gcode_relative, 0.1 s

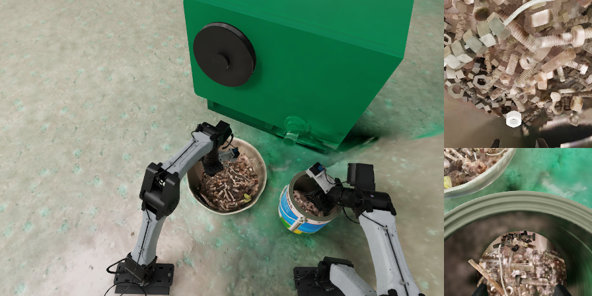R 251 -264 186, 45 40 -80, 65 -76 -2, 52. L 367 94 92, -4 2 -100, -91 -41 3, 27. Camera -81 43 974, 54 1 -84, 2 -100 0

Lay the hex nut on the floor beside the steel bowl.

T1 G91 G1 X0.0 Y0.0 Z0.0 A0.0 B0.0 C0.0 S52.9
T2 G91 G1 X-0.5 Y-0.2 Z-5.1 A0.0 B-0.1 C0.1 S28.0
